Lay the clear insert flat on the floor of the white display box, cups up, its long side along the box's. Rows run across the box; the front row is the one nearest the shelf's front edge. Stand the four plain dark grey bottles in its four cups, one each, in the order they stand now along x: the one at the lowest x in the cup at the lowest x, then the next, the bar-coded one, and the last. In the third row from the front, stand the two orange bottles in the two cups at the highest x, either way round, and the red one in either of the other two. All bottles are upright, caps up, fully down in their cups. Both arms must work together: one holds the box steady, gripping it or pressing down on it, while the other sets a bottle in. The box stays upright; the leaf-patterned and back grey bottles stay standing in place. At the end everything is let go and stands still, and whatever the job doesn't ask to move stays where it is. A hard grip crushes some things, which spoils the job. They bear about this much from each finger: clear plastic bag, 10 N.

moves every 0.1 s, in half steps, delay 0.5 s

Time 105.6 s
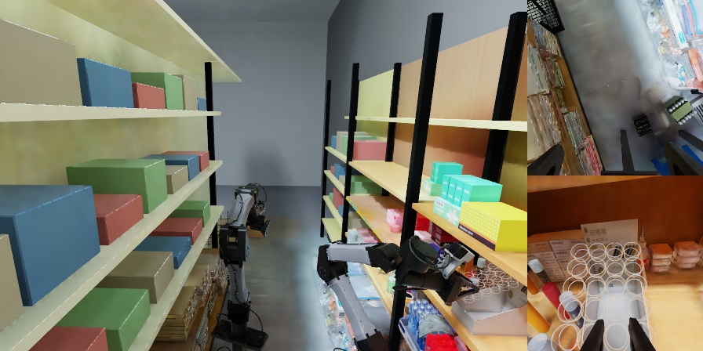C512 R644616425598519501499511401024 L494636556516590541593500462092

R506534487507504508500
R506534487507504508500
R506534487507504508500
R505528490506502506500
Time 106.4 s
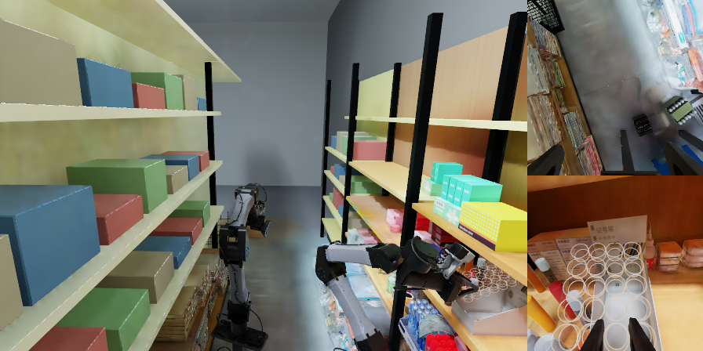C512 R645618426598520503501514401024 L494636556516590541593500462092

R501504497
hold
hold
hold
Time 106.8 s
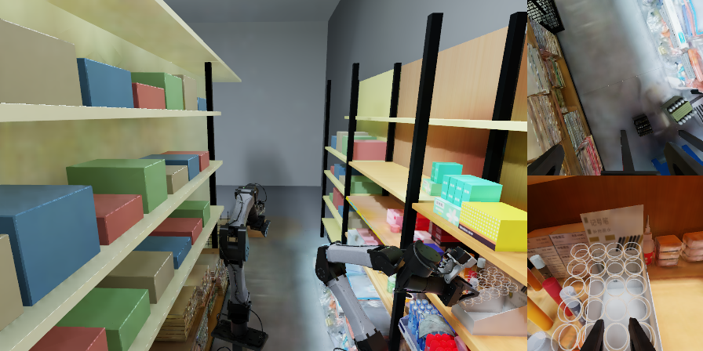C512 R645619425598522503500515401024 L494636556516590541593500462092

hold
R510500492499502498500
R521502482499506498500
R530508483
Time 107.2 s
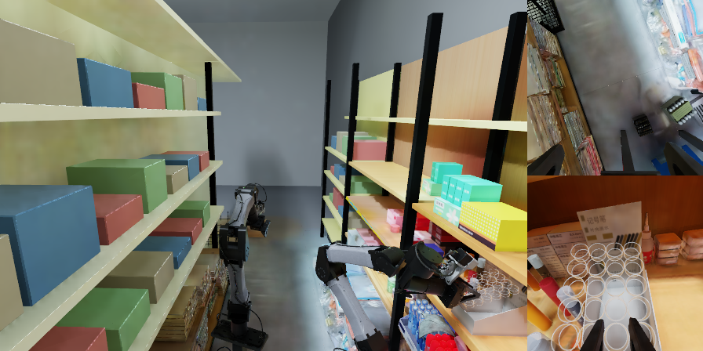C512 R646620425597522503500516401024 L494636556516590541593500462092

R531508485499504498500
R523502486
R512496492494502496500
R508496497494498494500
R504494501494496494500
R504498501494498496500
R503498501496498495500
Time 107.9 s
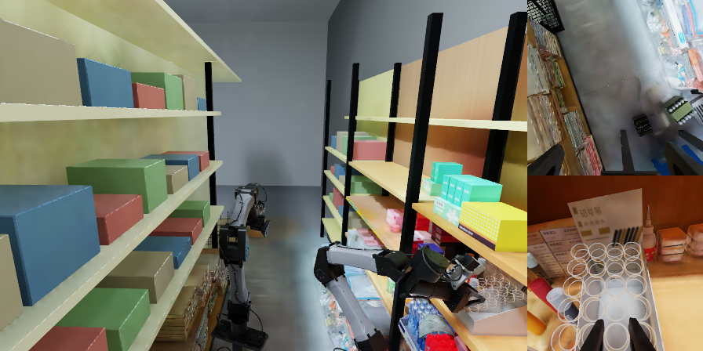C512 R650624424597524504500518402024 L494636556516590541593500462092

R503502503497498497500
R503504503
R503498503496498495500
R501494502494498496500
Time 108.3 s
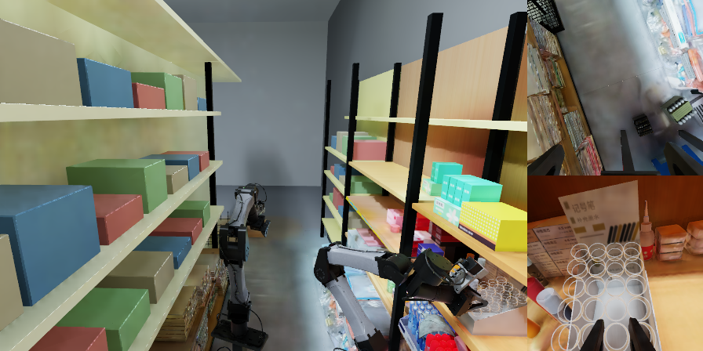C512 R650625424597525504499518402024 L494636556516590541593500462092

R501488502494498494500
R501484502494498494500
R501484504494498494500
R501486502494498494500
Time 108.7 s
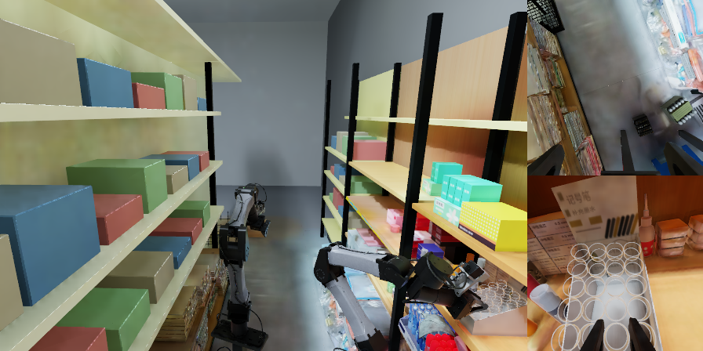C512 R651628423596526505499520402024 L494636556516590541593500462092

R501486502494498496500
R501490502
R501494502
R499492504
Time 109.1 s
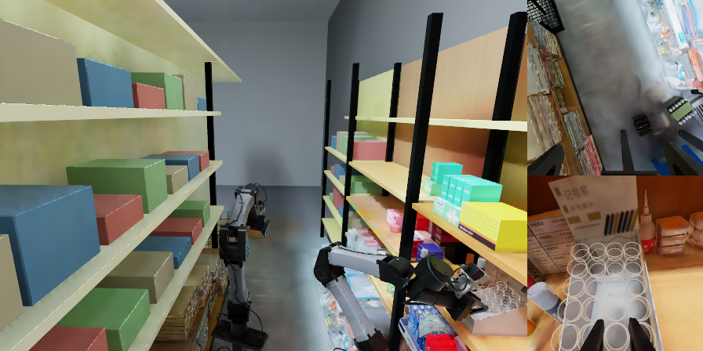C512 R651628423596526505499520402024 L494636556516590541593500462092

R499494504
R501496504
R501496502
R501496502
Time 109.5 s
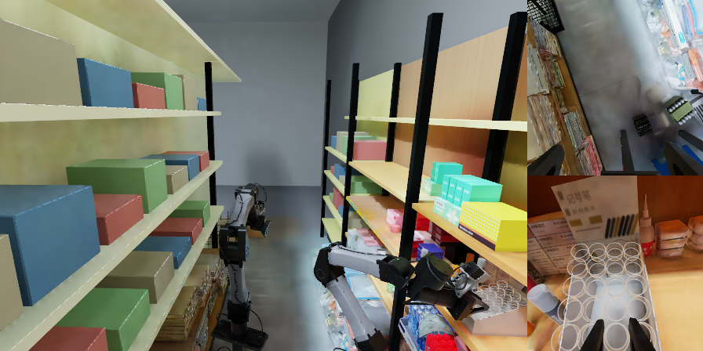C512 R651628423597525504500519402024 L494636556516590541593500462092

R499496503
R499496503
R501496502
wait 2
R499496498
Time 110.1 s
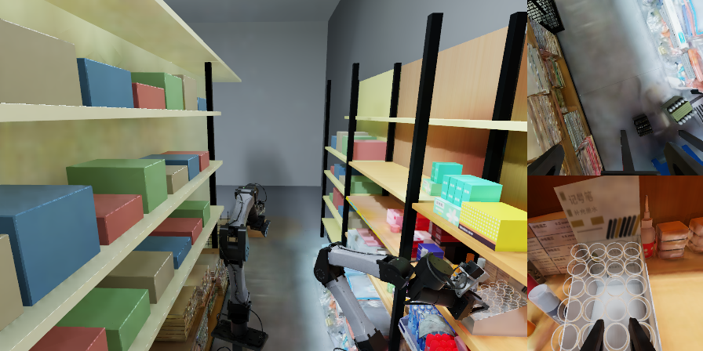C512 R651627423597524505500518402024 L494636556516590541593500462092

R499496498
R499496496497502499500
R498494494495502497500
R497494491493502498500
R498494488493502498500
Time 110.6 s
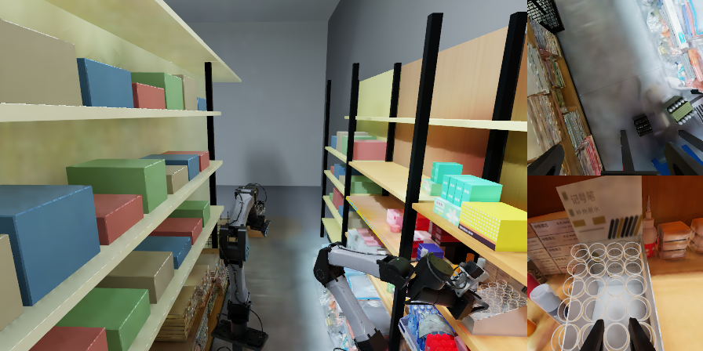C512 R651627424597524505501518402024 L494636556516590541593500462092

R498494488493502498500
R498494488493504498500
R496494487493504498500
R497492486493504498500
R497496486492504501500
R498500488492502501500
R498506488492502501500
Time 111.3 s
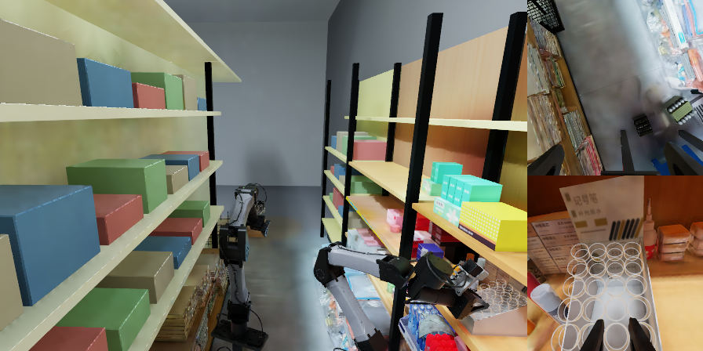C512 R651627423597524505501515401024 L494636556516590541593500462092

R497512486
R497514486
R500518487501504504500
R501518489
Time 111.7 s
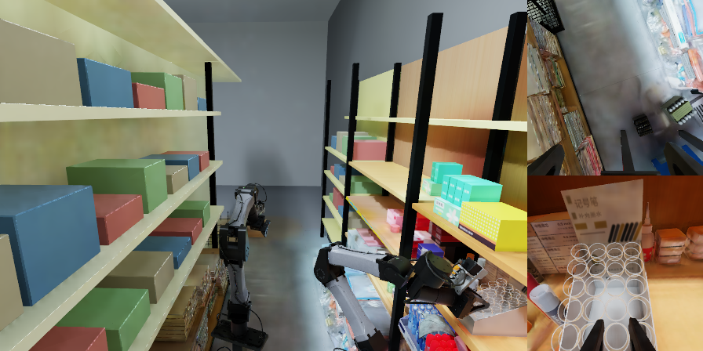C512 R651626423597523504501511401024 L494636556516590541593500462092

R501518491
R501518491
R501518491
R501518489
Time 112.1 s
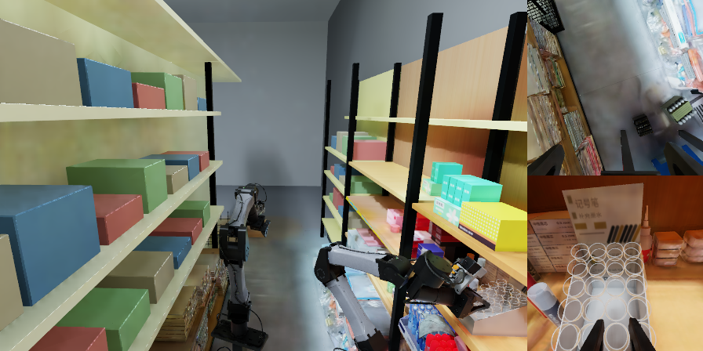C512 R651626422597523503501508400024 L494636556516590541593500462092

R501518489
R501518491
R499516492
R500516494
R498514494
R499512496
R499512498
R500512500
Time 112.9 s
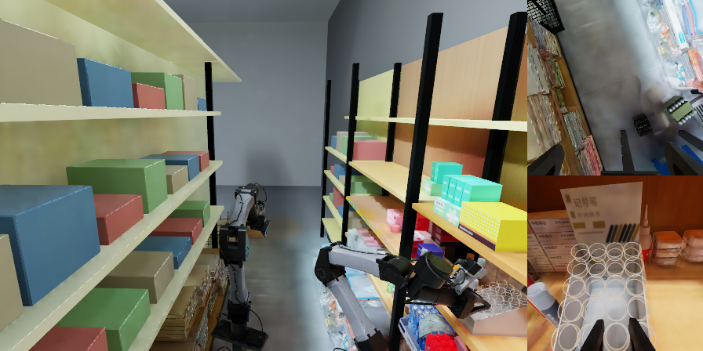C512 R651626422597523503501508400024 L494636556516590541593500462092

R498510501
R498510501
R498510501
R498510501
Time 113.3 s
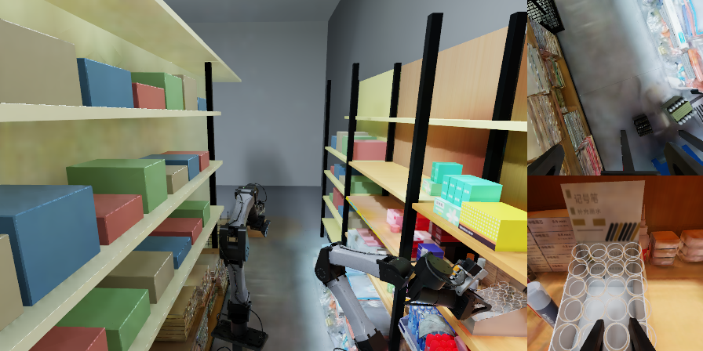C512 R651626421597523502500507400024 L494636556516590541593500462092

R498510501
R498510501
R498510501
R498510501
R498508501
R499508503
R501506502
R501506502
R501506502
R501506502
R501504502
R500504500
R500504500
R500504500
R500504500
R500504500
R500504500
R500504500498498501500
R499506498
R499506496
R501506496
R501506496499500503500
R501506496
R501506496
R501506496
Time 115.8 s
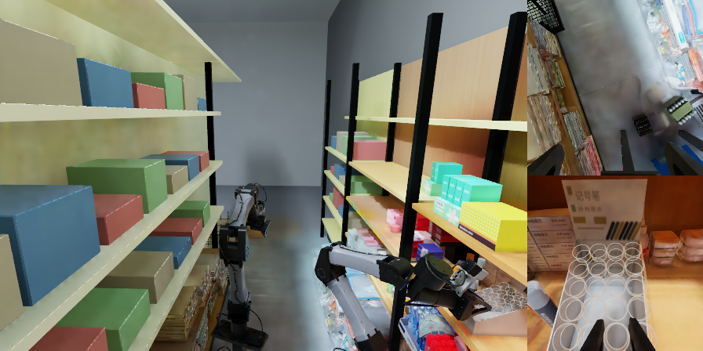C512 R651627421597523501500506400024 L494636556516590541593500462092

R501506496
R501506496
R501506496
R501506496
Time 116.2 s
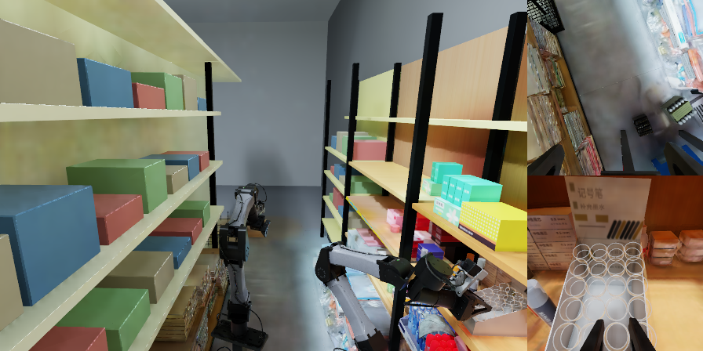C512 R651627420597523501500505400024 L494636556516590541593500462092

R501506496
R501506496
R501506496
R501506496
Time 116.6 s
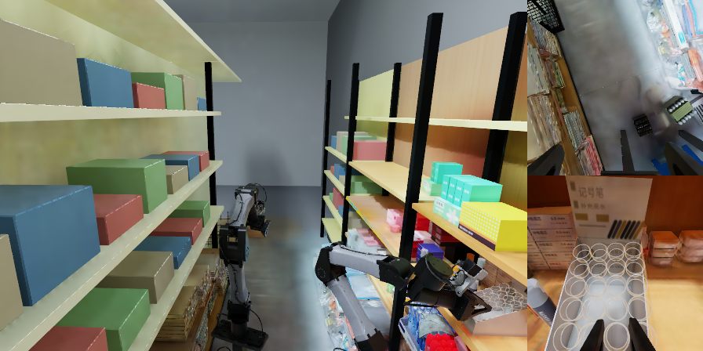C512 R651627420597523501500505400024 L494636556516590541593500462092

R501506496
R501504496
R501506496
R502506493
R502506493499502503500
R501508491
R501508491
R503508490
R502508489
R502508489
R502508489
R502508489
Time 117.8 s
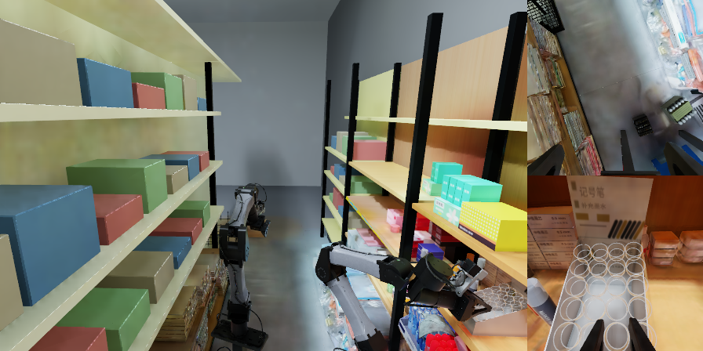C512 R651627420597523502501505400024 L494636556516590541593500462092

R502508489
R502508489
R502508489
R502508489
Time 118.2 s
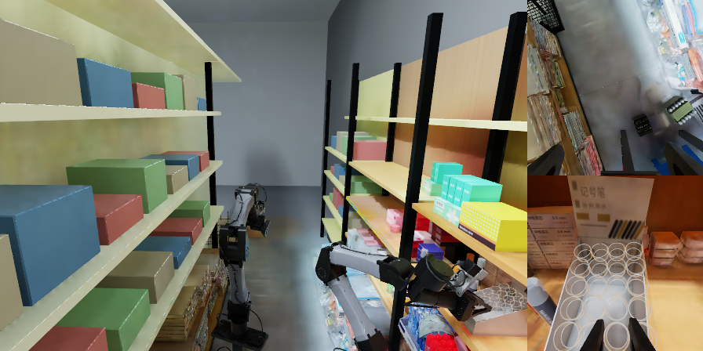C512 R651627420597523502501504400024 L494636556516590541593500462092

R502508489
R502508489
R502508489
R502508489
R502508489
R502508489
R501500502511500501500
R499490515519496500500
R499486515521496499500
R499480515523494499500
R498478518525492498500
R498478520522492497500
R499476522518492496500
R499474523515494495500
R499472522513494496500
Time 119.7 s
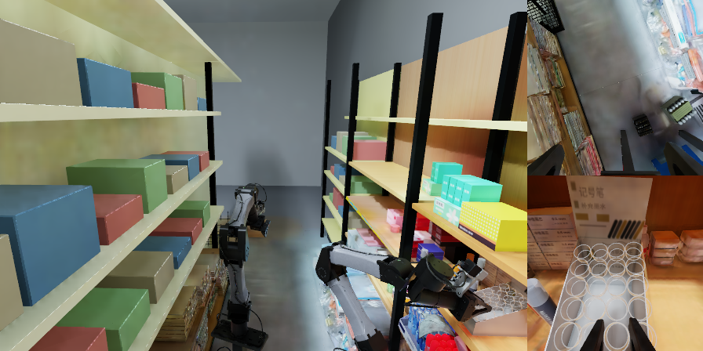C512 R651627420597523503501508400024 L494636556516590541593500462092

R498470520511494494500
R498470518509494495500
R498470518507494496500
R500458513496494489500
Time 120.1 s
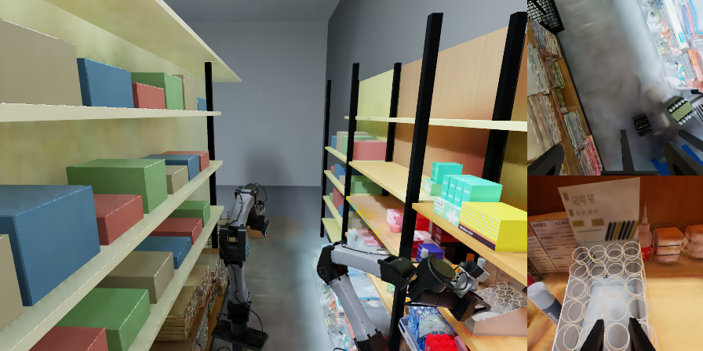C512 R650626421597523506503514401024 L494636556516590541593500462092

R503454508492498488500
R504452505489498487500
R504452505487498487500
R501456504487498487500
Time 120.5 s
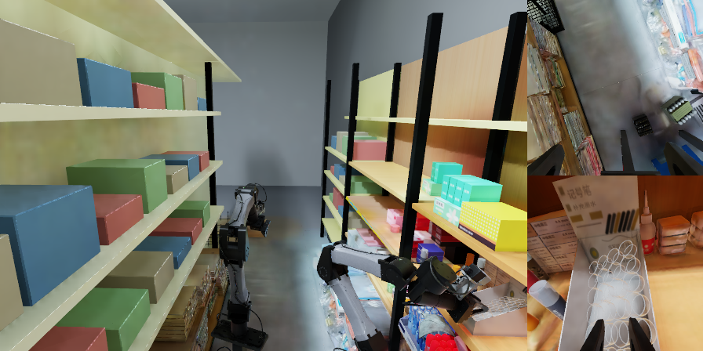C512 R650629423596526510503524403024 L494636556516590541593500462092

R501456504485498488500
R501460504485498488500
R501464504485498488500
R501474502489498491500
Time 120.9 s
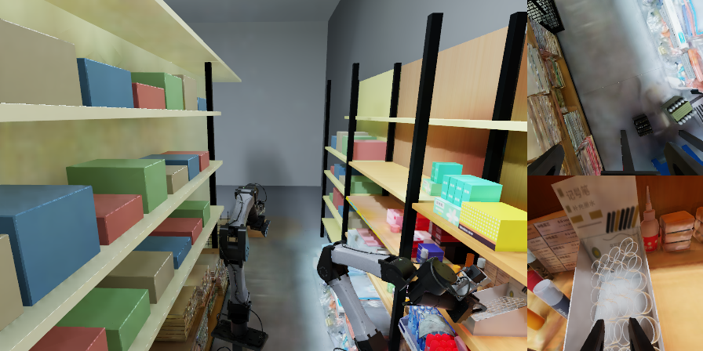C512 R650629423596526510503526404024 L494636556516590541593500462092

R503482501491498492500
R503488501494498494500
R501492502
hold
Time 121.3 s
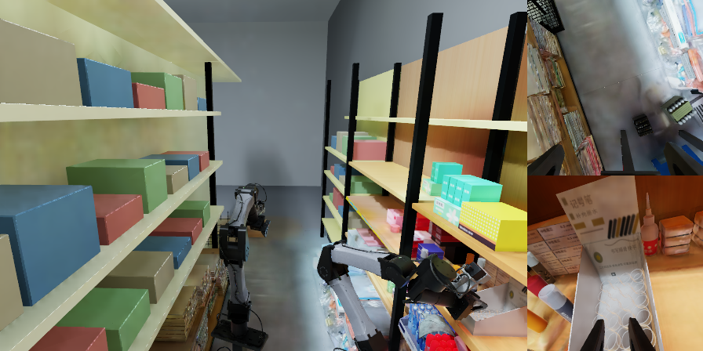C512 R650626423596525510503525403024 L494636556516590541593500462092

hold
R499502503
R499504503
R499504503
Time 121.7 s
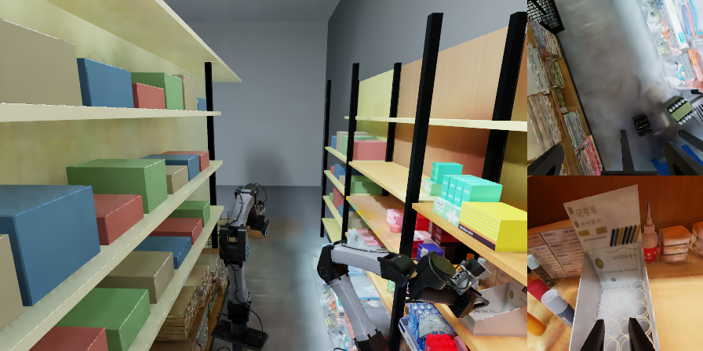C512 R650624423597522509504521402024 L494636556516590541593500462092

R499504503
R498504501
R500506500
R499506498
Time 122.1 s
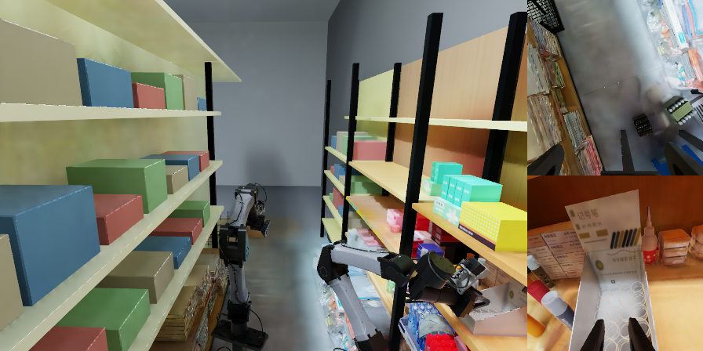C512 R650623423597522509505520402024 L494636556516590541593500462092

R500506500
R499506498
R513516494500506513483
R523528488497514522483
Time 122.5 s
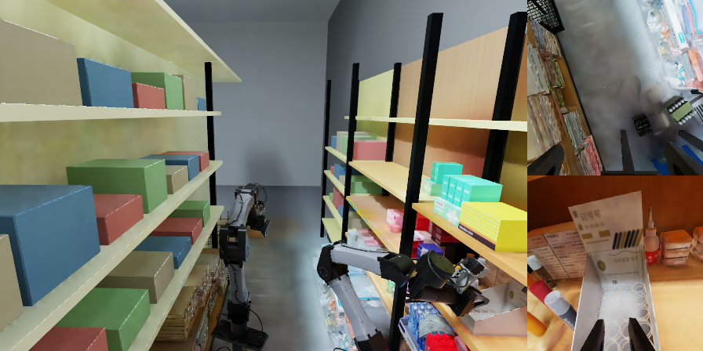C512 R650623423597521510506520402024 L494636556516590541593500462092

R532538483493520534493
R531540473486528541500
R528540463479530543500
R521544461472532543500
R515546463473530545500
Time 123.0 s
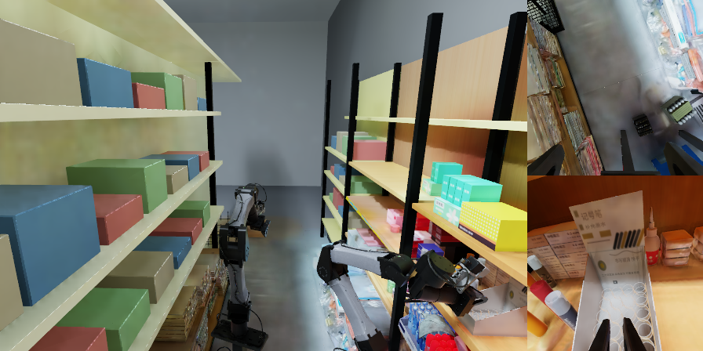C512 R652624424597523510506520402004 L494636556516590541593500462092

R511546465475528544500
R503530465479524532500
R500524468484520527500
R499518473487514523500
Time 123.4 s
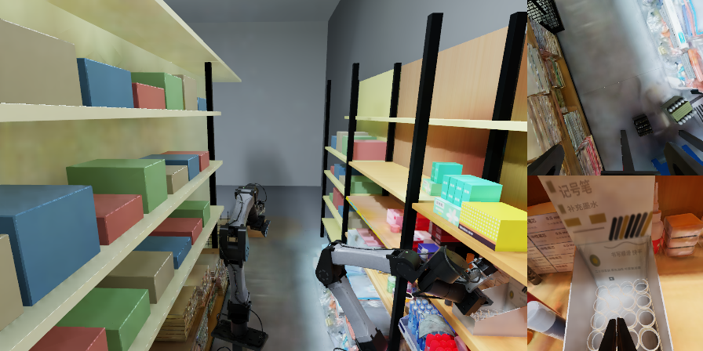C512 R658629424592540503496515401003 L494636556516590541593500462092

R504514480490510520500
R505514484492506520500
R500516487494506519500
R499518490494504521500
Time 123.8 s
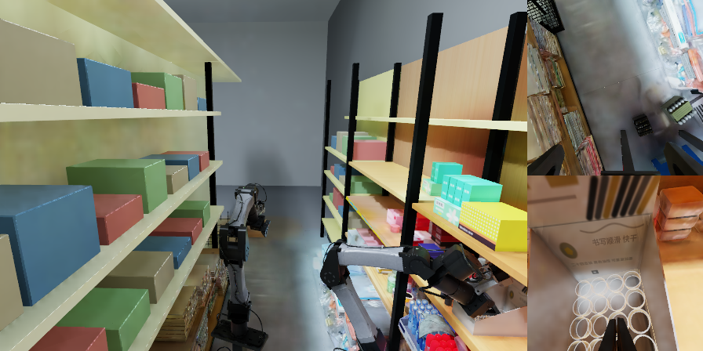C512 R661635422584554492486507401003 L494636556516590541593500462092

R495518491496504518500
R496524493496502520500
R496528493497502522500
R496528493497502522500
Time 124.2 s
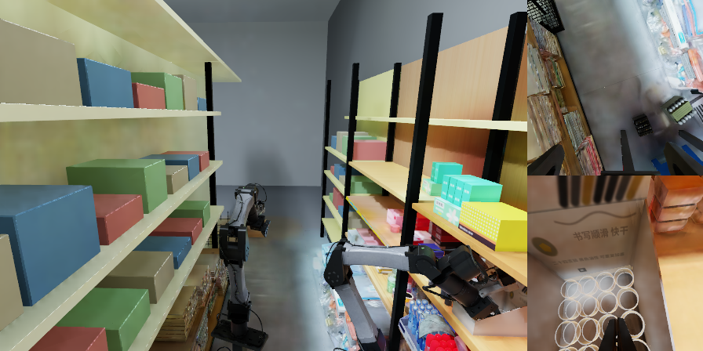C512 R662637421580559490483505401003 L494636556516590541593500462092

R494524494496502520500
R496522493496502520500
R496522495496502520500
R496522495496502520500
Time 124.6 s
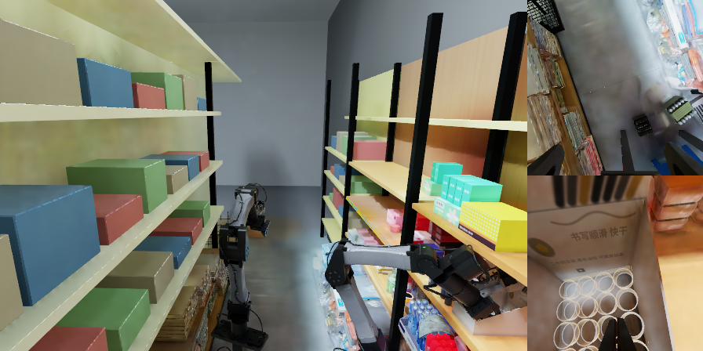C512 R662637421579560489483505402003 L494636556516590541593500462092

R496522495496502520500
R498520494496502518500
R498520494498502518500
R500520494497502516500
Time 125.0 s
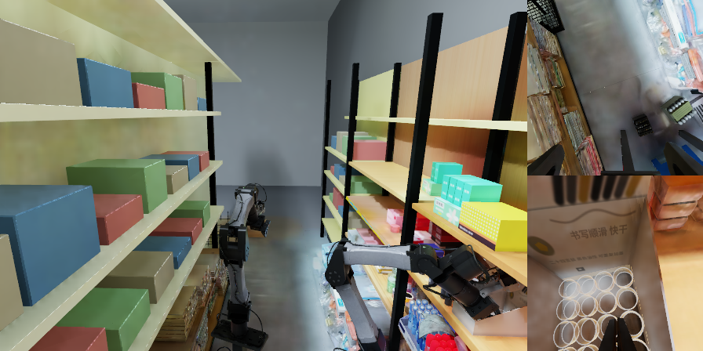C512 R662637421579561489483505402003 L494636556516590541593500462092

R500520494497502516500
R501520496497502516500
R503518495497502516500
R503518495498502513500
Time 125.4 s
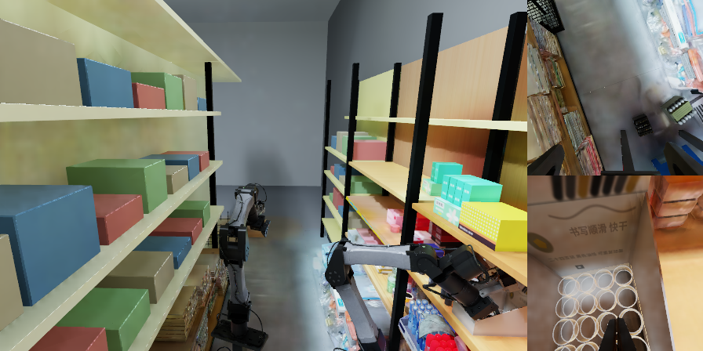C512 R661638421578562489483504402003 L494636556516590541593500462092

R504516494498502513500
R505516496498502513500
R507516496498502513500
R507516496498500511500
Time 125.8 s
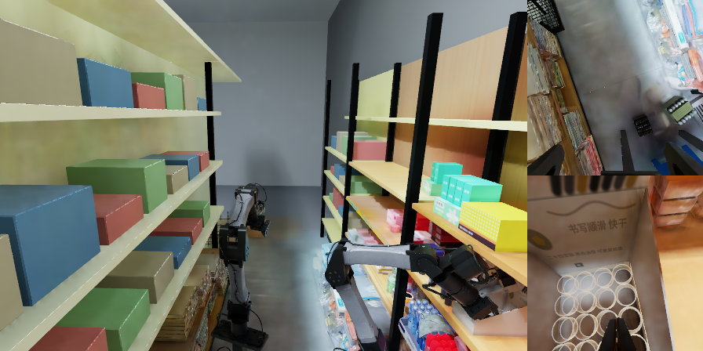C512 R661638421577562488483503402003 L494636556516590541593500462092

R507514496498500511500
R509514495498500511500
R509514495498500511500
R509514495498500511500
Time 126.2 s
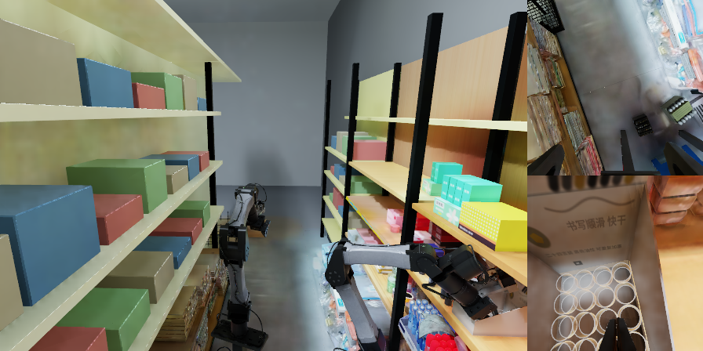C512 R660638421577563488482503402003 L494636556516590541593500462092

R509514497499500509500
R511514496499500509500
R509516495497500505500
R505518496497500499500
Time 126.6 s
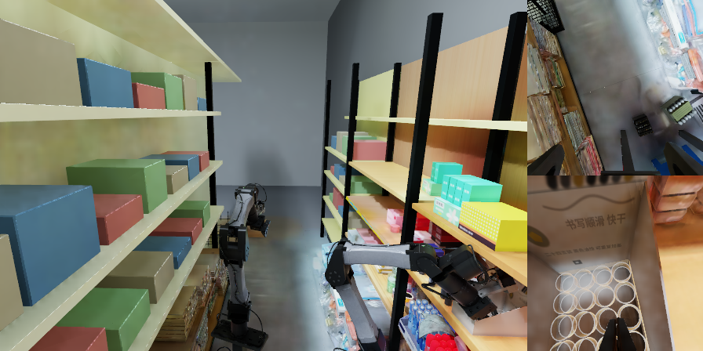C512 R660638421576564488482503402003 L494636556516590541593500462092

R505518496
R505518496
R505518496
R505518496
R505518496
R505518496
R501518497
R494518500
R490520501502502506500
R490520501503502508500
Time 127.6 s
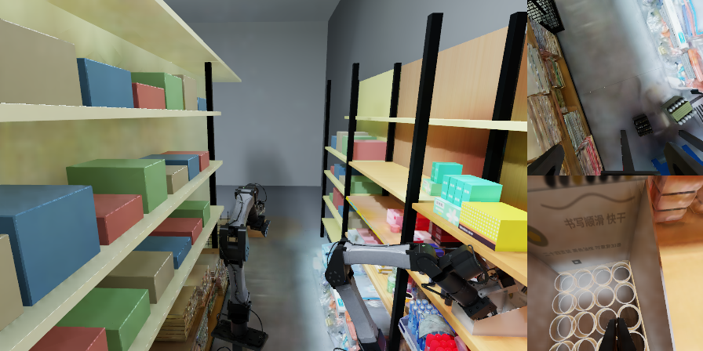C512 R660638420577563487482502402003 L494636556516590541593500462092

R488518502503502508500
R488518502503502508500
R488516502503502508500
R491506503
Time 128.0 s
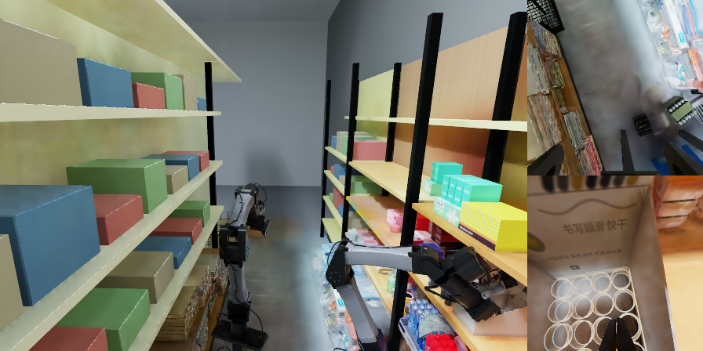C512 R662639420578561487483501401003 L494636556516590541593500462092

R491508503
R491504503
R492504503
R492504503
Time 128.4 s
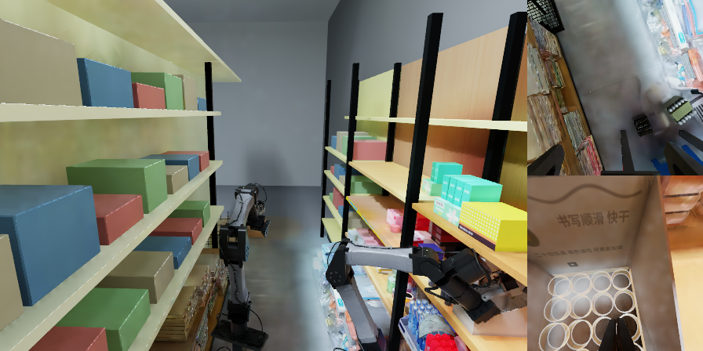C512 R662640420577562487483501402003 L494636556516590541593500462092

R492504503
R492504503
R492504503
R492502503
R492504503
R492504503
R492504503
R492504503
R499484504501498491516
R507464508500496481516
R506456513498492475509
R507450515497490472500
R502444518496486470500
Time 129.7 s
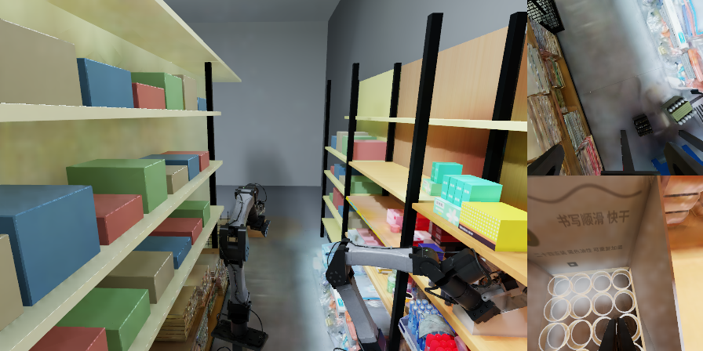C512 R662640420577562486482500402003 L494636556516590541593500462092

R499440523497482467500
R491434524497480465500
R486428526496478463500
R482426529496478463500
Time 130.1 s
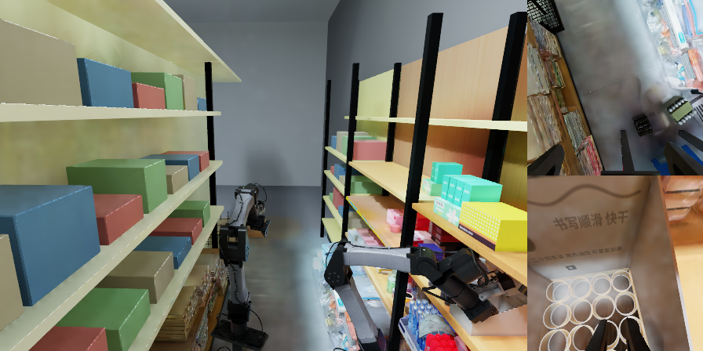C512 R661641421578562487483501401018 L494636556516590541593500462092

R481424530494476464500
R475430538494472464500
R470436544493468467500
R459438554492460469500
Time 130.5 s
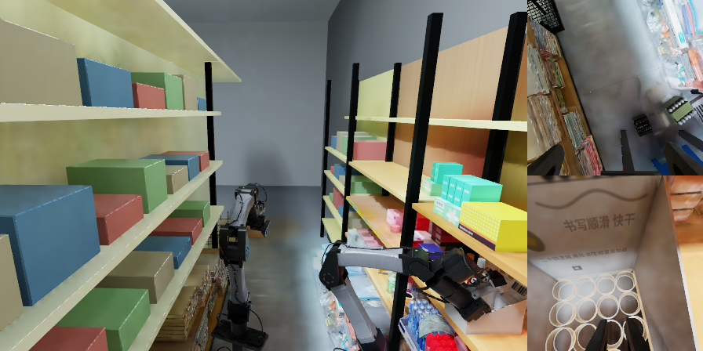C512 R657639423581558491487503401018 L494636556516590541593500462092

R450440563491454473500
R448434566489450474500
R454422570485450474500
R472414560482456470500
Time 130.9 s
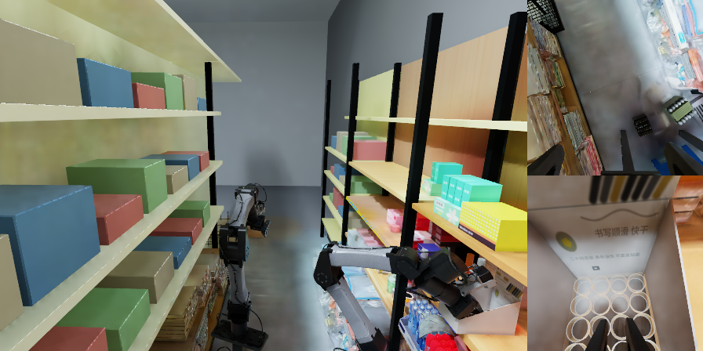C512 R651637426585553497493506400018 L494636556516590541593500462092

R478412560482458466500
R477416558485460467500
R485414549488462464500
R493412547489462461500
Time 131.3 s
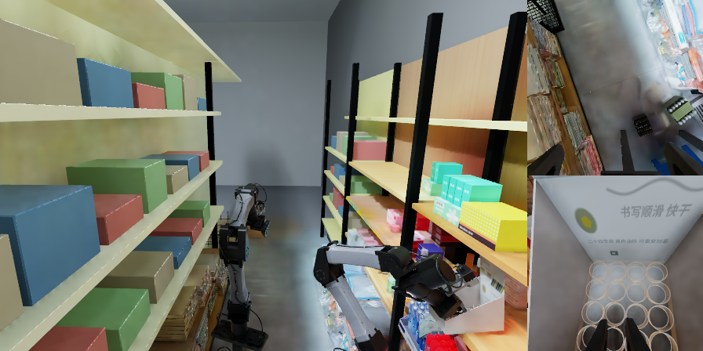C512 R641637431585553510505510401018 L494636556516590541593500462092

R502422544494462462500
R506426538495464461500
R509432527494474464500
R506438519494482468500
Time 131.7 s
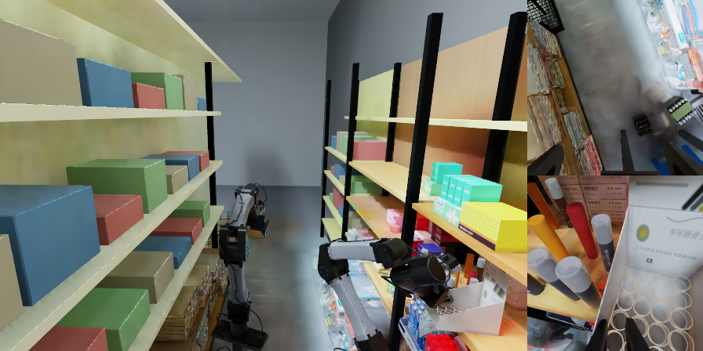C512 R636631437585549521519508402018 L494636556516590541593500462092

R504444518495490472500
R503446516495492474500
R503448514496494476500
R503450514497494478500
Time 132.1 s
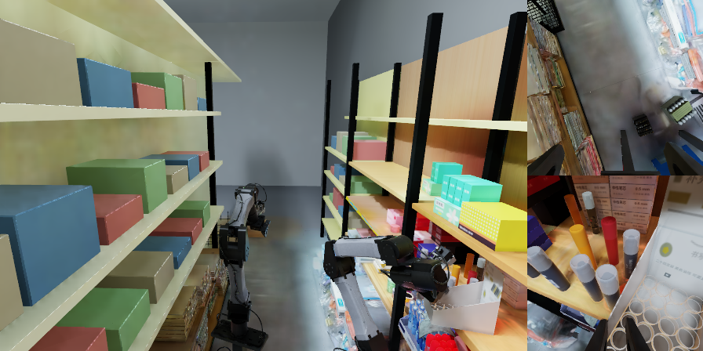C512 R636628441583543534534508406018 L494636556516590541593500462092

R502456512497496480500
R501470510501496485500
R501482508503498490500
R500488506
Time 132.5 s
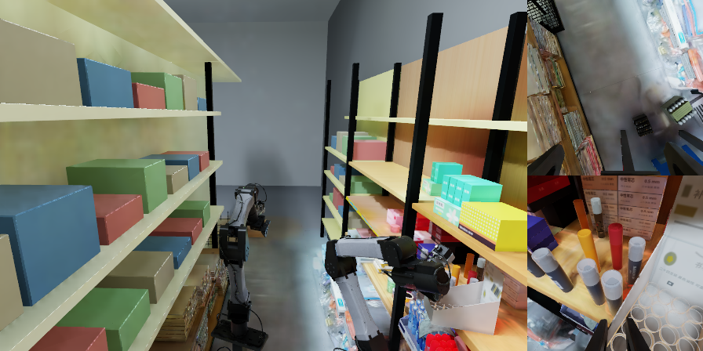C512 R636627441584541536537505407018 L494636556516590541593500462092

R499494504
hold
hold
hold
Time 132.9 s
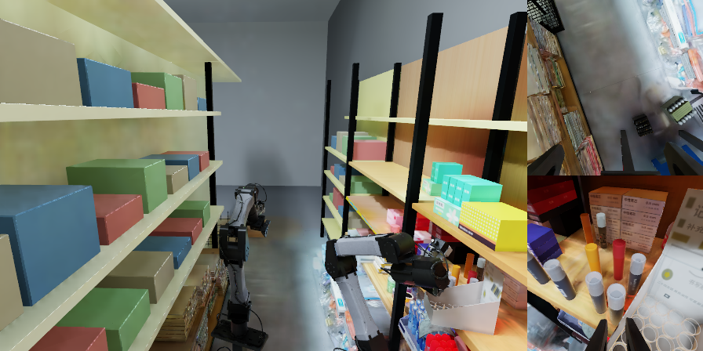C512 R637622442586535537539501408018 L494636556516590541593500462092

hold
R500504487497508503500
R499504477495518504500
R499504465491526505500
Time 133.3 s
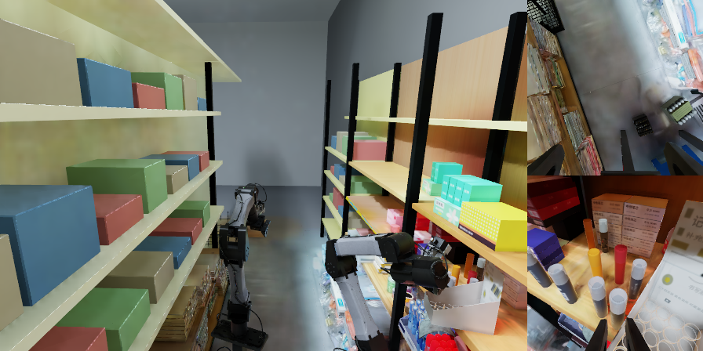C512 R637621443587533537539501408018 L494636556516590541593500462092

R500504456487530504500
R500502439482538504500
R500500426478544503500
R501500415477550501500
R500500411478552499500
R496500408482554498500
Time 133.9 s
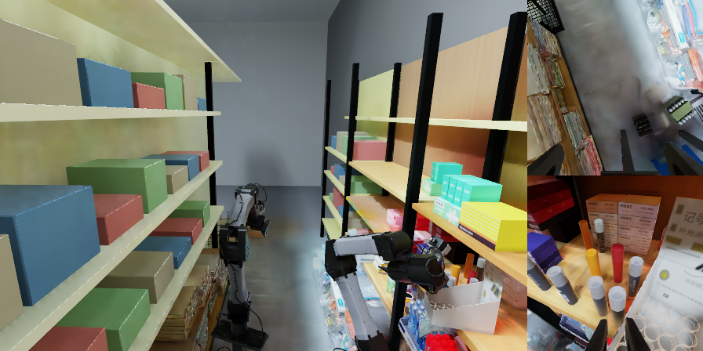C512 R635621443589534531531504405018 L494636556516590541593500462092

R496498406484554497500
R500496418484542497500
R498498425486536496500
R497500427488534496500
